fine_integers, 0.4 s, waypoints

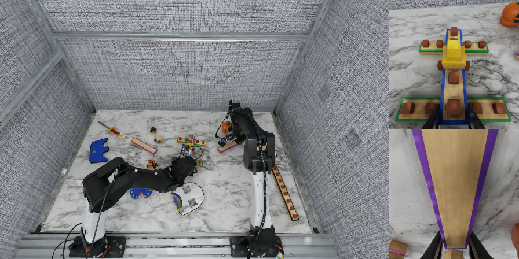R 498 -304 20, 11 -19 -98, 88 47 1, 31. L 363 -26 45, 83 -16 -53, -19 -98 0, 31. Camera -128 -60 869, 64 -1 -77, 0 -100 1
49774,-30357,1986,15185,25258,-1567,3073,36320,-2601,4453,26609,-2550,14666,3120

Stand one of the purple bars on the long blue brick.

49774,-30357,2586,15169,25302,-1564,0,36320,-2401,4453,26641,-2579,14679,0
